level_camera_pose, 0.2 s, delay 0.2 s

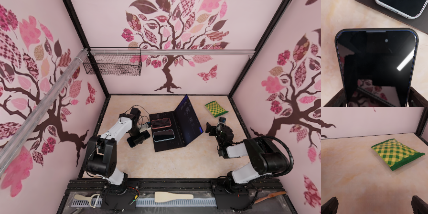R 387 779 497, 6 30 95, 100 3 -7, 93. L -146 791 399, 9 99 7, 55 1 -84, 74. Camera 870, 0 77 64, 100 0 0
R597695374506530595600503493093 L464698350509599507555501416074

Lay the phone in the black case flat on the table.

L457701342513599502519500402055
